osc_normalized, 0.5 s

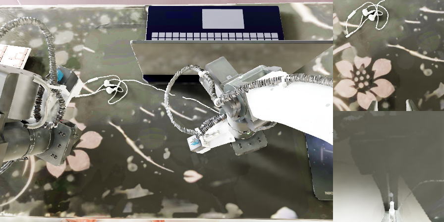R 264 -162 14, 11 -18 -98, 96 28 6, 4. L 222 183 152, 46 -23 -86, -44 -90 0, 31. Camera -13 -15 691, 45 3 -89, 1 -100 -3

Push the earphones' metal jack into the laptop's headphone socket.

[-0.044, 0.035, -0.018, 0.215, 0.060, -0.506, 1.00, 0.000, 0.000, 0.000, 0.000, 0.000, 0.000, 0.34]
